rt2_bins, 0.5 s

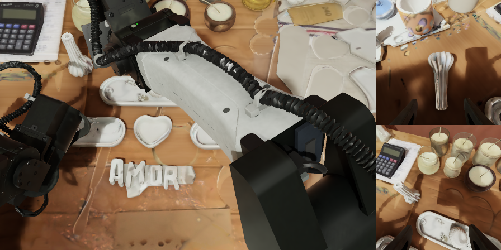R 456 55 162, 68 27 -68, 35 -93 -2, 71. L 262 251 72, 38 63 -68, 85 -52 -1, 59. Camera 43 -66 625, 46 1 -89, 1 -100 0

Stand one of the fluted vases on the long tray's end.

0 143 166 124 126 128 156 83 128 128 128 128 128 128 98
